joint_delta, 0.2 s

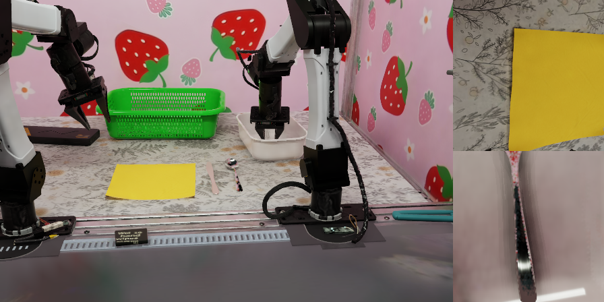R joints 12 100 64 -38 8 22, 360 -252 42, 28 -8 -96, -20 -98 2, 29. L joints -17 78 65 -64 16 -20, 243 182 147, 12 -33 -94, 0 -94 33, 49. Camera -891 -11 514, 92 -9 -37, -10 -100 0

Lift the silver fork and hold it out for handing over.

R498500507497488491500 L500500500500500500499
